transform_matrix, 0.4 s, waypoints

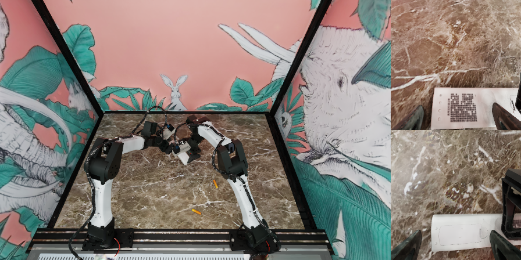R 389 2 43, -21 46 -86, 82 57 10, 86. L 477 75 30, 37 -66 -65, -80 -58 14, 85. Camera -119 -57 880, 63 0 -77, 1 -100 0
right matrix: -0.537 0.818 -0.209 0.389 0.685 0.567 0.457 0.002 0.492 0.102 -0.864 0.043; gripper: 0.086
left matrix: 0.476 -0.800 0.366 0.477 -0.468 -0.583 -0.665 0.075 0.745 0.145 -0.651 0.030; gripper: 0.085

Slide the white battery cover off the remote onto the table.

left matrix: 0.505 -0.789 0.350 0.472 -0.474 -0.592 -0.652 0.077 0.721 0.164 -0.673 0.020; gripper: 0.084
